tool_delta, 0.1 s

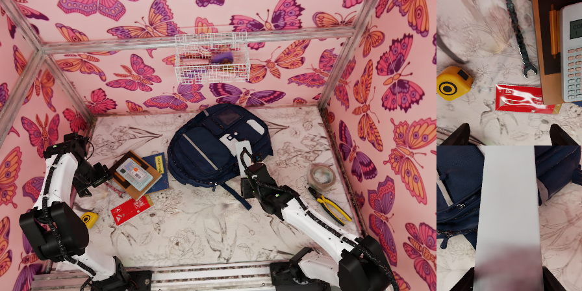R 98 854 395, -17 76 62, 98 11 14, 61. L -452 846 376, 0 100 0, 79 0 61, 76. Camera 983, -2 84 54, 100 3 0

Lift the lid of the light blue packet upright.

R481472486500500498497 L500500500500500500501
